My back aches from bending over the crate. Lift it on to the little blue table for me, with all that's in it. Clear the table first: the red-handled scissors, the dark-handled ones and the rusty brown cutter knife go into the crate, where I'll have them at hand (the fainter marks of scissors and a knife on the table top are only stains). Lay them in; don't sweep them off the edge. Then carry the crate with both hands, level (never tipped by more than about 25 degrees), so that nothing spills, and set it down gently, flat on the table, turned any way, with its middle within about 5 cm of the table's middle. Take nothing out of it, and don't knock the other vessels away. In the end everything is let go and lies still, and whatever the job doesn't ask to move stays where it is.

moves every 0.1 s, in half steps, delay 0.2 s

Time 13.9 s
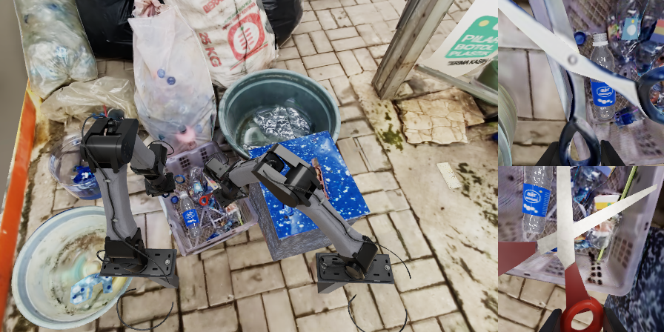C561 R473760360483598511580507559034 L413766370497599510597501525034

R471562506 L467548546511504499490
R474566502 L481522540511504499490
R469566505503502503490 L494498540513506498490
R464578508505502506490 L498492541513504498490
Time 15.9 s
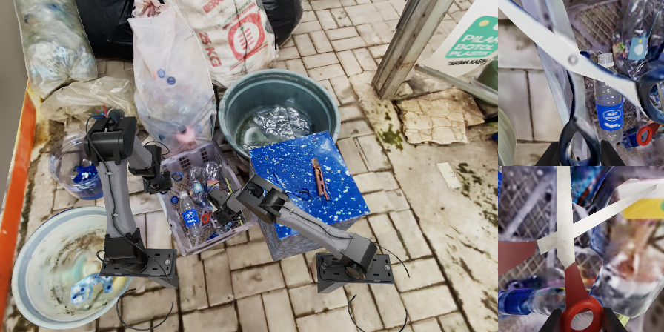C561 R466813361479597514580509559034 L408775377497599514597499524034

R494528494 L498500508
R491526495 L498498508
R496528492 L498500506
R499528491 L500500508
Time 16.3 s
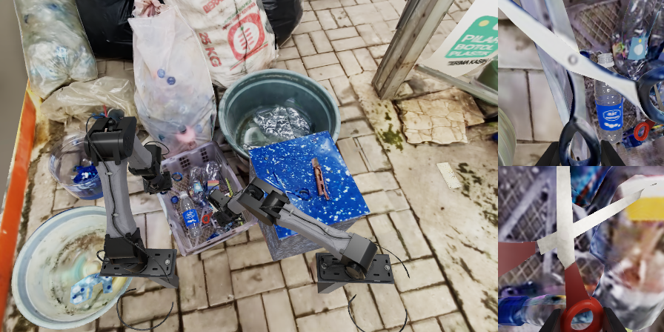C561 R466817361478596515580509559034 L408775377498599514597499524034

R501524490 L500500506
R504520489 L498498508
R504516487 L498500508
R504516487 L498500508
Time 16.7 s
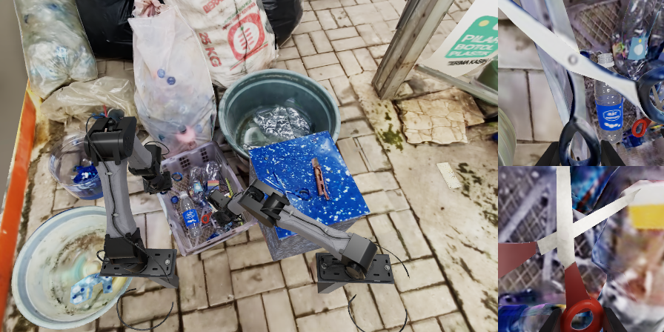C561 R465818362477596516580509559034 L408775377498599514597499523034

R505516485 L500500508
R504516487 L500500506
R504516487 L498500508
R504516487 L498500506
R505516485 L498500506
R504516487 L500500506
R507514485 L498500506
R507512485 L498500506
R506512487 L498500506
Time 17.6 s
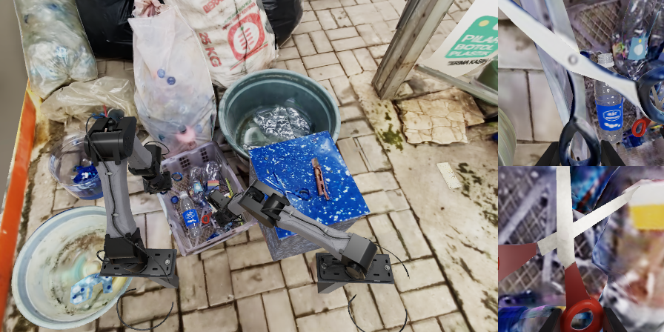C561 R465819362477596516580510559034 L408775377498599514597499523035

R506512487 L498500506
R506512487 L500500506
R507512485 L498500506
R506512487 L499500504
R506510487
